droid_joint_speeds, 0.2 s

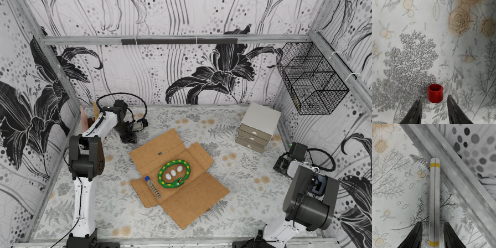R joints -29 97 47 -9 4 8, 328 -499 27, 42 -31 -85, -60 -80 -1, 28. L joints -5 139 118 -60 15 59, 500 227 32, 13 -23 -96, -90 -43 -2, 34. Camera -117 -38 910, 63 0 -78, -1 -100 0

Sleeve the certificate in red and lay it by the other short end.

[0.00, 0.00, 0.00, 0.00, 0.00, 0.00, 0.70, 0.00, 0.00, 0.02, -0.01, 0.00, -0.01, 0.62]
